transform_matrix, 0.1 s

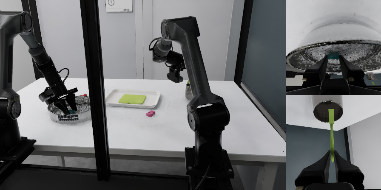R 514 -302 173, 63 -71 -32, 77 64 9, 9. L 284 224 19, -17 -47 -87, 94 -34 0, 36. Camera -580 -208 442, 92 13 -36, 13 -99 -1
right matrix: -0.138 0.766 0.628 0.514 0.304 0.637 -0.709 -0.302 -0.943 0.093 -0.320 0.173; gripper: 0.009
left matrix: 0.297 0.939 -0.174 0.284 0.814 -0.344 -0.469 0.224 -0.500 -0.002 -0.866 0.019; gripper: 0.036

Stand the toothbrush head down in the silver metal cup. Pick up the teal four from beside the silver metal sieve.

right matrix: -0.127 0.763 0.633 0.521 0.224 0.644 -0.731 -0.314 -0.966 0.049 -0.253 0.190; gripper: 0.000
left matrix: 0.297 0.939 -0.174 0.284 0.814 -0.344 -0.468 0.224 -0.500 -0.003 -0.866 0.019; gripper: 0.000
